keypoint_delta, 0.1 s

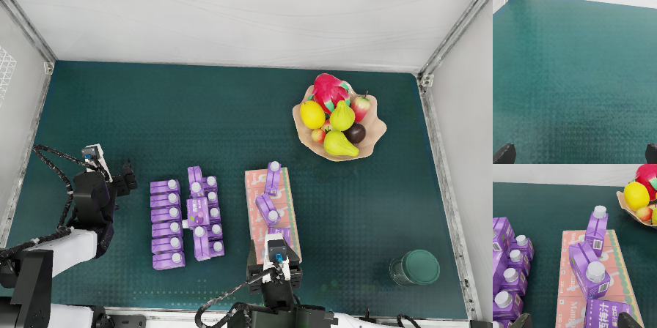R 56 741 137, -11 37 92, 99 3 11, 57. L -338 843 354, -17 46 87, 98 -2 20, 92. Camera 907, 1 92 39, 100 -2 0

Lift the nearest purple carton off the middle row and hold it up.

R479502482497485502487483506
